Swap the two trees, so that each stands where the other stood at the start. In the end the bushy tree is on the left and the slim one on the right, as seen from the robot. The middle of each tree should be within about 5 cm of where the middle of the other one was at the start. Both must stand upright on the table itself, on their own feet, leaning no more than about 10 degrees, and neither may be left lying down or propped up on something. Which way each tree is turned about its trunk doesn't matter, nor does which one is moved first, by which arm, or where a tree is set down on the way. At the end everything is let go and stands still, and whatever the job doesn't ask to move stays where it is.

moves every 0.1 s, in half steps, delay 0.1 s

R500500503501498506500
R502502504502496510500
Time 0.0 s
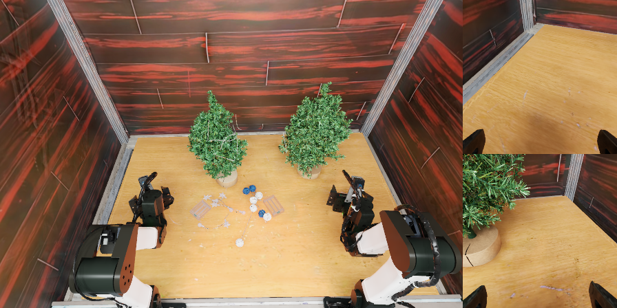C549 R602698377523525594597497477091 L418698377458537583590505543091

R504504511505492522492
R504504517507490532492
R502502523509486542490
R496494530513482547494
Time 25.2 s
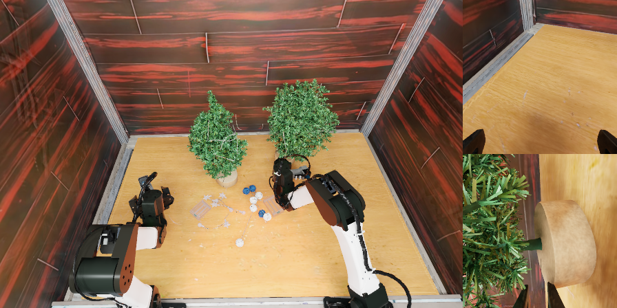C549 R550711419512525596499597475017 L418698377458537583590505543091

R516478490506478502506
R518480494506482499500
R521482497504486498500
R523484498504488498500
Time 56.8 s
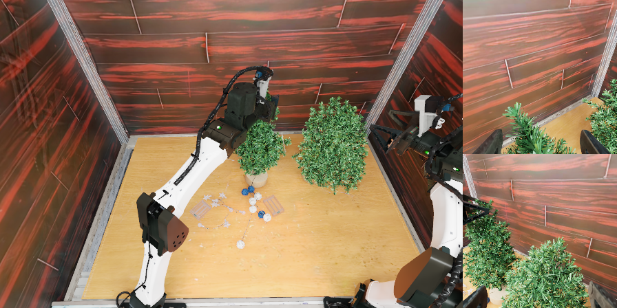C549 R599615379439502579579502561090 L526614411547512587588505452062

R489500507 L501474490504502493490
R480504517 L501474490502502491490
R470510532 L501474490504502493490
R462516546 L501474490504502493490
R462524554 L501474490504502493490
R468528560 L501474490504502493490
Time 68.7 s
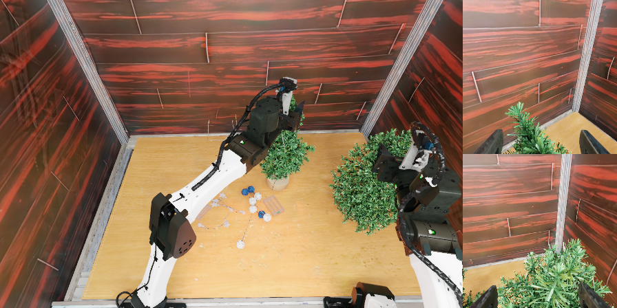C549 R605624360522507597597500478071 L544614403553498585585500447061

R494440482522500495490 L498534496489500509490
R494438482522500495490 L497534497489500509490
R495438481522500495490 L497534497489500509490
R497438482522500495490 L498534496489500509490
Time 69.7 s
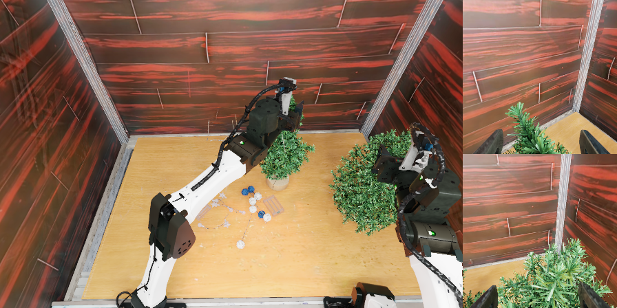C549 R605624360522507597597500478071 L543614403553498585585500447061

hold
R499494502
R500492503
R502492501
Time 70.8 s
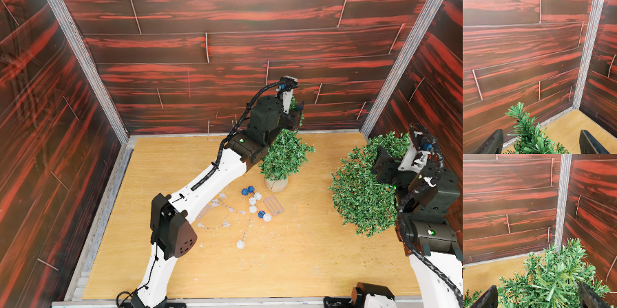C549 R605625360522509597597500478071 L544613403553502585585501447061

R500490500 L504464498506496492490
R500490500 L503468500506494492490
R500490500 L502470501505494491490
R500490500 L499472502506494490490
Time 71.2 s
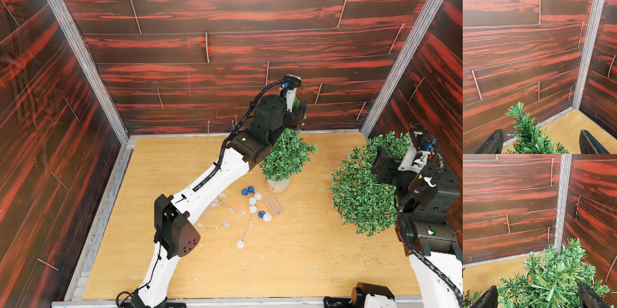C549 R605625360522509597597500478071 L545612403551502586586500449061

R500490500 L499472502506494490490
R500490500 L500470500508494491490
R500490500 L502472501508494491490
R500492500 L502470501508494491490
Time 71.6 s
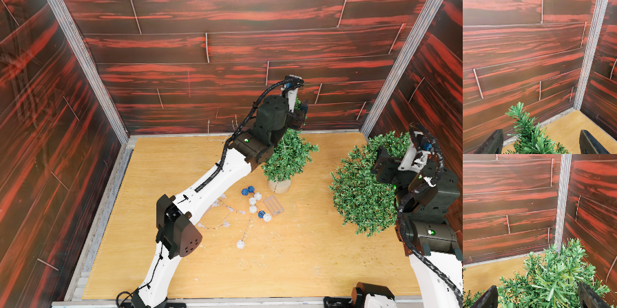C549 R605625360522508597597500478071 L546613403549502587587500451061

R500494500 L499470502509494489490
R498494499 L497470500509494489490
R498496499 L497470500509496489490
L496476502509496489490
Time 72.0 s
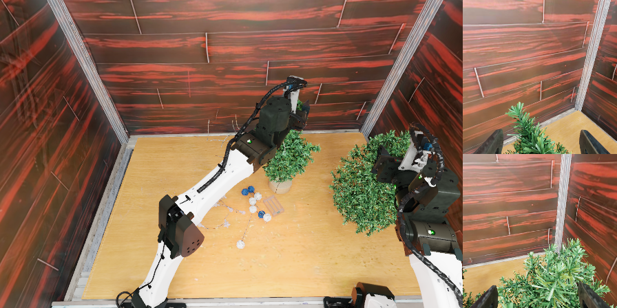C549 R605624360522508597597500478071 L546613402547502588588499453061

L496482502509498489490
R498496499 L496490502508498491490
L496492499508500491490
L494500498505500494490
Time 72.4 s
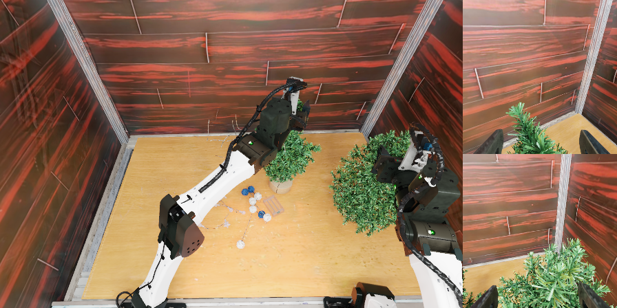C549 R605624360522508597597500478071 L547613403547499588588498453061

L494506498
L496508499
R500496500 L497514500
L497518500
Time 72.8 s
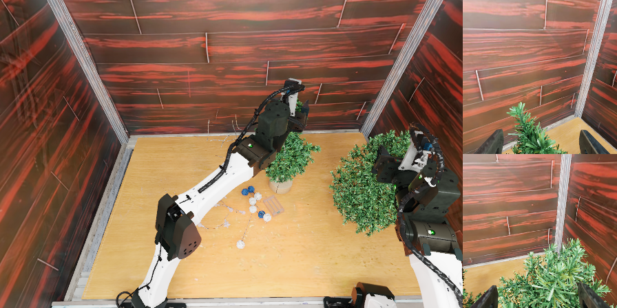C549 R605624360522508597597500478071 L546613402547496588588497453061

L499522502
L499522502
L500524503
L500524503
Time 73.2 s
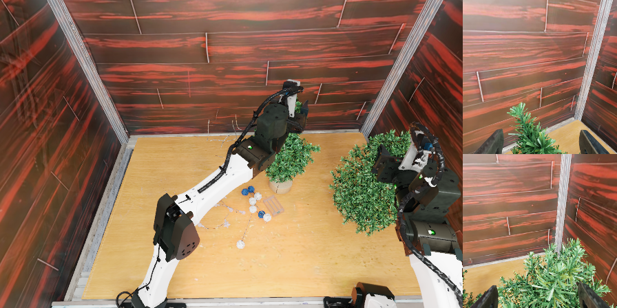C549 R605624360522507597597500478071 L546613402546494588588496453061

L500524503496500505490
L502524501496500505490
L500524503495500506490
L500524503495500506490
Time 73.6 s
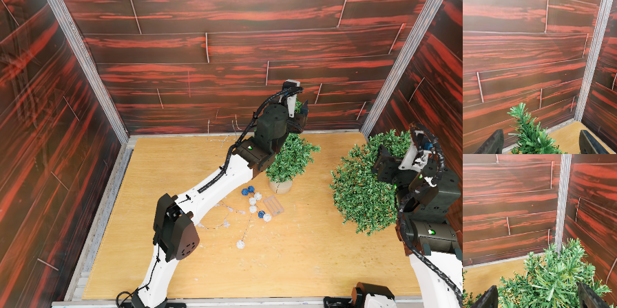C549 R605624360522507597597500478071 L546613402546493588588496453061

L500524503495500506490
L500524503495500506490
L502524501495500506490
L500524503495500506490
L500524503495500506490
L502524501495500506490
L502524501495500506490
L498524499496500505490
L495524496
L492526494
L491526492497500503490
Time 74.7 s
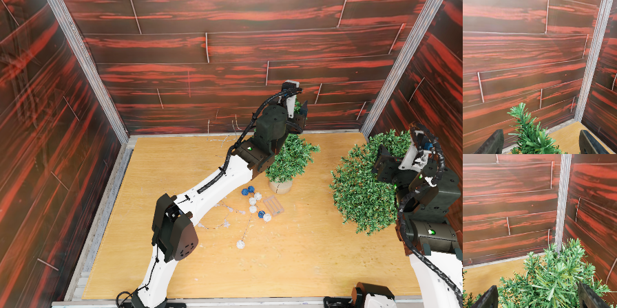C549 R605624360522507597597500478071 L545613401546492588588495453061

L492526491
L492526491497500503490
L492526491
L492526491497502503490
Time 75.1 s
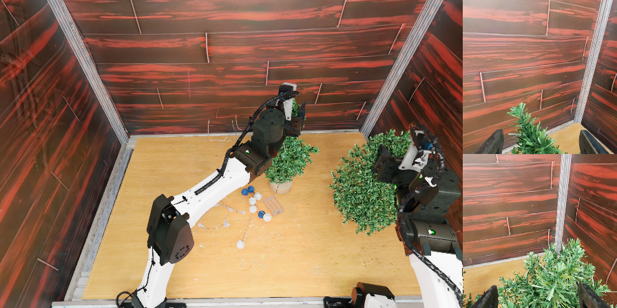C549 R605624360522507597597500478071 L543613400546490588588495454061

L492526491
L492526491499502504490
L495526493
L497526497496500505490
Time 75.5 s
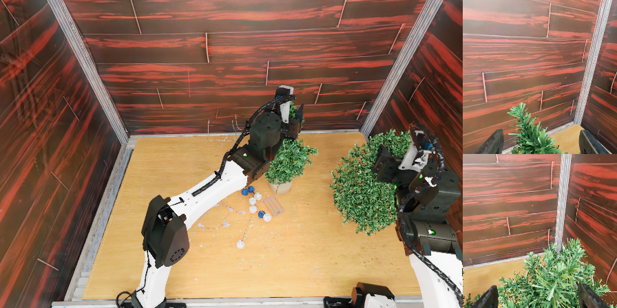C549 R605624360522507597597500478071 L541614398546488588588494454061

L502526501495500506490
L502526501495500506490
L503524500495502506490
L503526500495502506490
L503526500495502506490
L502524501495500506490
L502526501495500506490
L502524501495500506490
L503524500495502506490
L504524501495502506490
L504526501495502506490
L504526501495500506531
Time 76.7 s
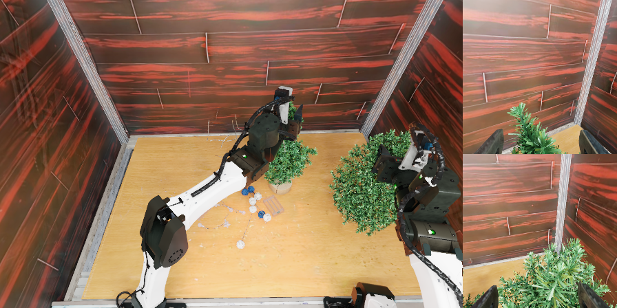C549 R605624360522507597597500478070 L541614398546488588588494454061

L502526501495500506531
L502526501495502506527
L502524501495502506500
L502522501495500506500
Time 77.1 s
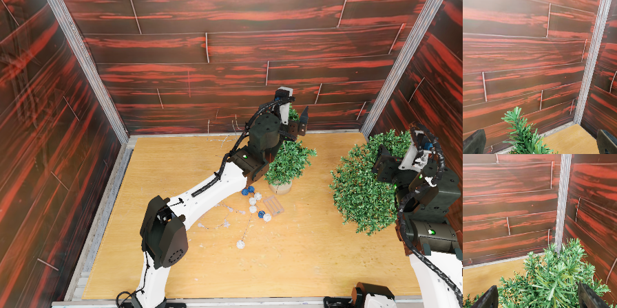C549 R605624360522507597597500478070 L542614398546488588588494453090

L502520501495500506500
L500520503495500506500
L495508491496500507500
L488498480496500507500
L478488461495500509500
L467476443494500510500
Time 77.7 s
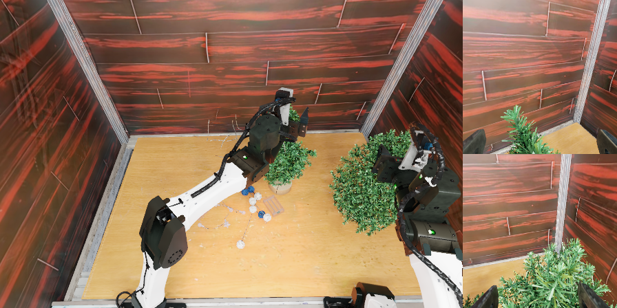C549 R605624360522507597597500478070 L541613395546490588588495453090

L455470429494500510500
L452476423491500514500
L451490425490498515500
L442508441487498518500
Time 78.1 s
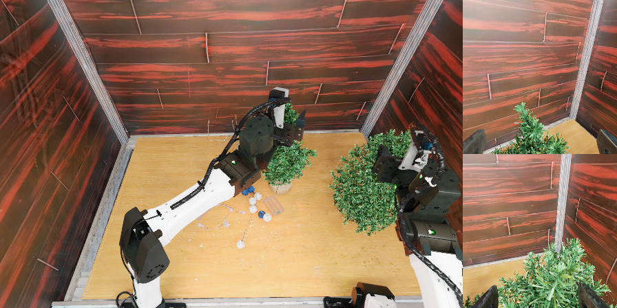C549 R605624360522507597597500478070 L534605383547490588588494452090

L431522455487500518500
L421528463487500518500
L441528480489500517500
L437524489491502514500
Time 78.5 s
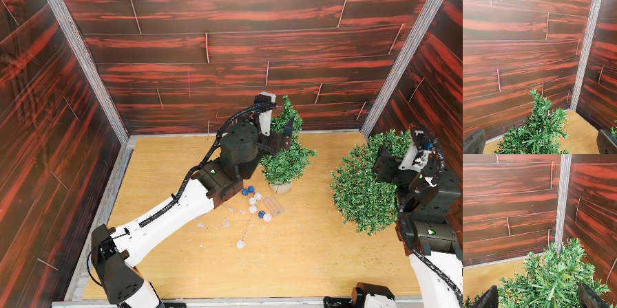C549 R605624360522507597597500478070 L523603375547495588588496453090

L433530493491504514500
L418538492490506515500
L437528491493506512500
L439520486492508509500
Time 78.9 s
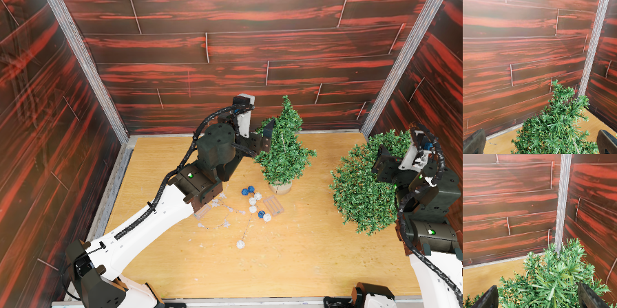C549 R605624360522507597597500478070 L510603374546497589589497454090

L439524486491510511500
L425534487490508512500
L442532488491508511500
L445532485491508511500
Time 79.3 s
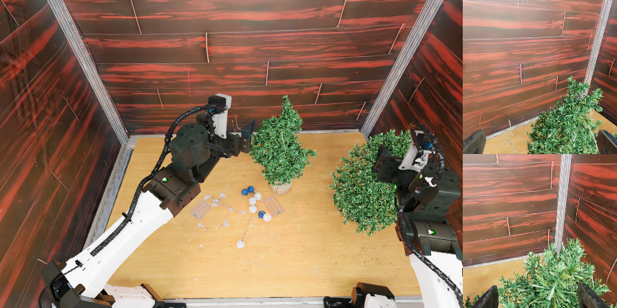C549 R605624360522507597597500478070 L498603372546498589589498454090

L443538484491506511500
L426544485490504512500
L443540487491504511500
L446540484492500509500
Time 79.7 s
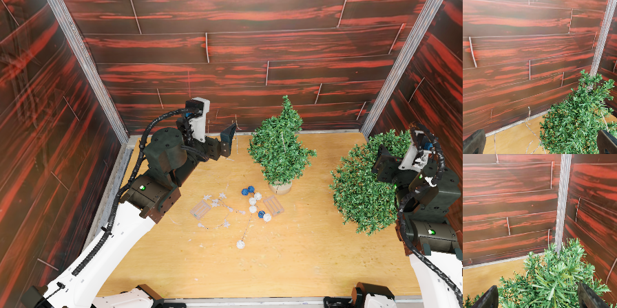C549 R605624360522507597597500478070 L486603369545499589589499455090

L446550484492496509500
L430562483491490511500
L445550488492490509500
L443544487494490508500
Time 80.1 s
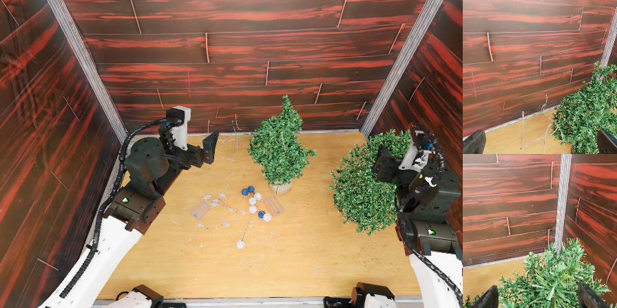C549 R605624360522507597597500478070 L476608367540500592592500460090

L438548487494488508500
L421558486491484508500
L442548488492490506500
L446546486492490506500
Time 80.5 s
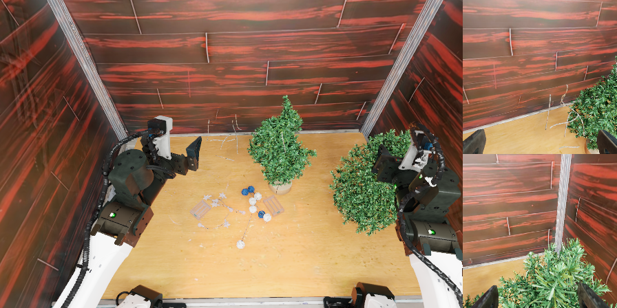C549 R605624360522507597597500478070 L465611364531500595595500469090

L442552488492490506500
L426560485491486505500
L444550489491490505500
L448546488492492504500
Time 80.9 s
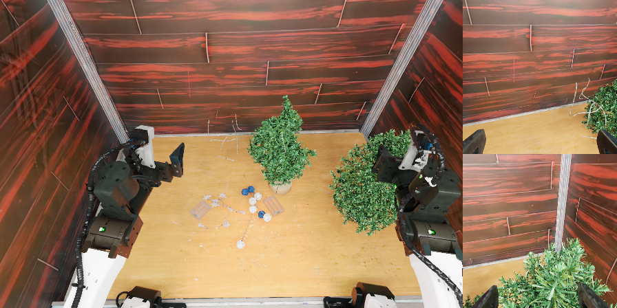C549 R605624360522507597597500478070 L453615361521499598598501479090

L445550488492492504500
L429560485489488504500
L449548489492492504500
L453544487492494504500
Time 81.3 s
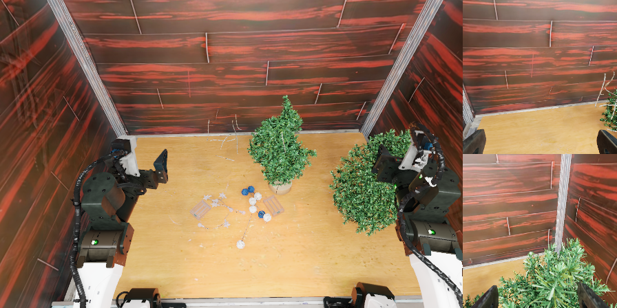C549 R605624360522507597597500478070 L441618358512500599599501488090

L448550488492494504500
L428554484492488501500
L449546489492494501500
L455538488494498501500
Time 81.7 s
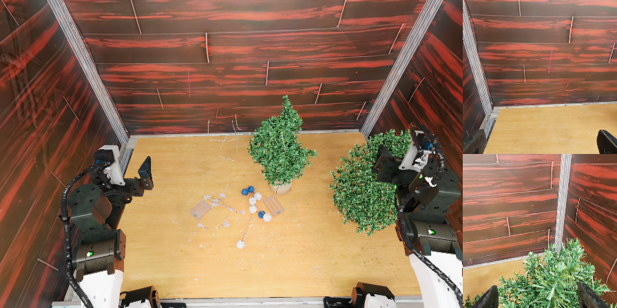C549 R605624360522507597597500478070 L430623355501501600600501499090

L451538487496496502500
L432544485496490502500
L454538490
L462532492497500500500
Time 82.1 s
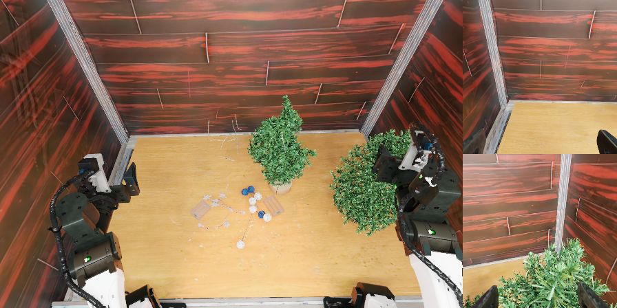C549 R605624360522507597597500478070 L419627352493502600600501507090

L468528491499500502500
L462530492499498502500
L467530493497498500500
L474526497
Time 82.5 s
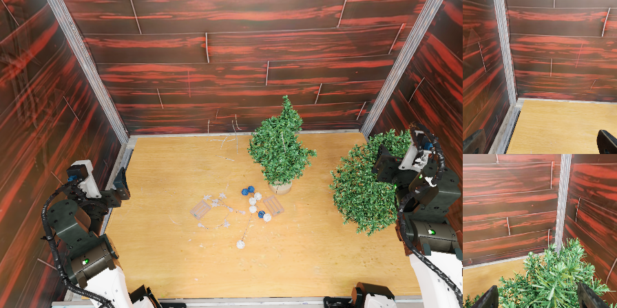C549 R605624360522507597597500478070 L413629350489501599599501511090

L484522500497502500500
L486524501
L486526501494500501500
L482528500494498498500
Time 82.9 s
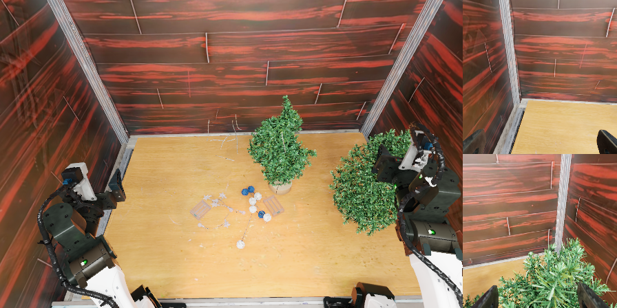C549 R605624360522507597597500478070 L410630350488500599599502512090

L480530499494498498500
L477530499494498498500
L479530500494500498500
L487526503494502498500
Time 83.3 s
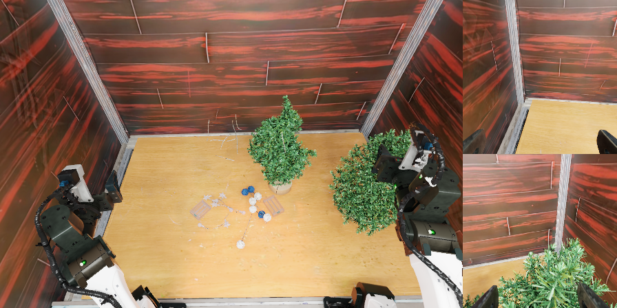C549 R605624360522507597597500478070 L407631349485500599599502515090

L493524502494502498500
L496522502494502498500
L496522502
L496522502
L496522502
L496522502
L496522502
L496522502
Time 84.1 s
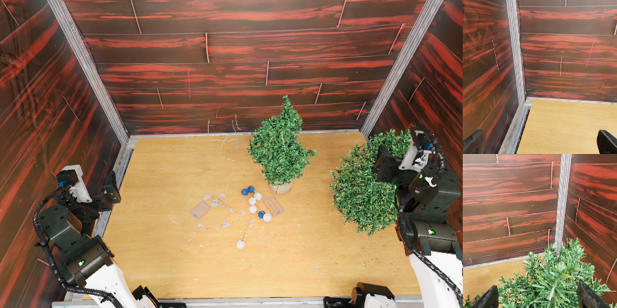C549 R605624360522507597597500478070 L407632349486501599599502514090

L497518503
L499510502
L500506500
L500506500
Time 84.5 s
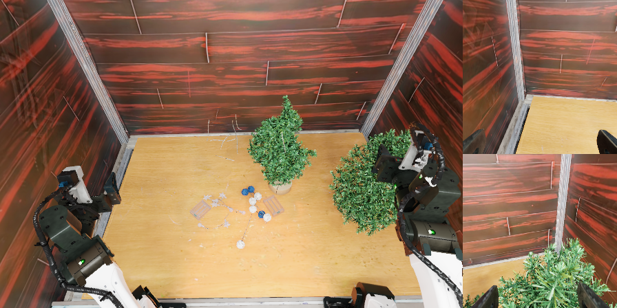C549 R605624360522507597597500478070 L407633349486502599599502514090

L500506500
L500506500
L500506500
L500506500
L500506500
L500506500
L500506500
L500504500
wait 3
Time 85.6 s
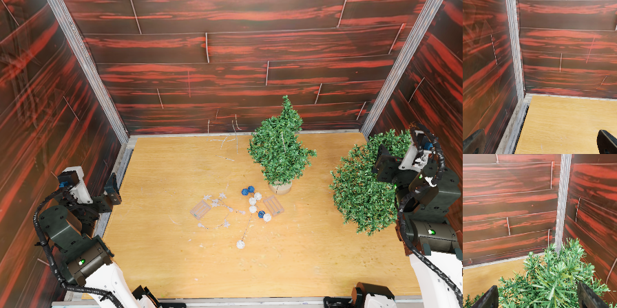C549 R605624360522507597597500478070 L407634349486503599599502514090

hold
R494490498500498500490
R488478495500496500490
R479460490500492500490
R472450487500488500490
R458446478497484500490
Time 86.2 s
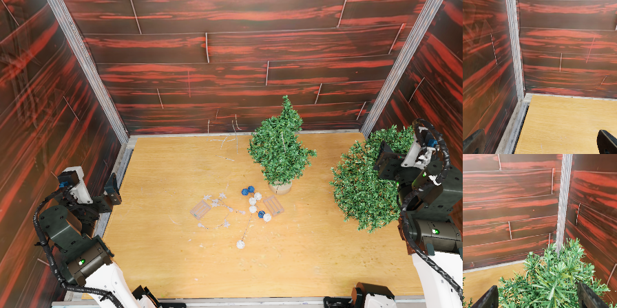C549 R603615359520503598598500480070 L407634349486503599599501514090

R449448473493480502490
R436454462489474501490
R433458452486472501490
R426470448486468501490
